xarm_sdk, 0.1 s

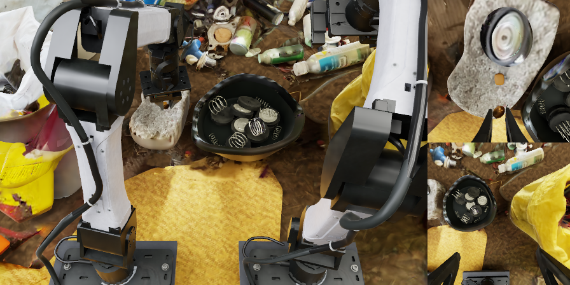R 272 -217 362, 47 -1 -88, 1 -100 1, 92. L 364 106 113, 15 7 -99, 26 -97 -3, 14. Camera -250 -2 754, 62 0 -79, 0 -100 1
right.set_servo_cartesian([272.3, -217.5, 361.6, 179.1, -27.9, 1.0])
right.set_gripper_position(850)
left.set_servo_cartesian([364.2, 105.7, 113.3, -178.4, -9.1, 14.8])
left.set_gripper_position(131)

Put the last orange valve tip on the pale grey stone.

right.set_servo_cartesian([272.3, -217.4, 361.8, 179.2, -27.9, 1.0])
left.set_servo_cartesian([366.2, 111.4, 114.7, -179.5, -11.0, 13.5])
left.set_gripper_position(66)
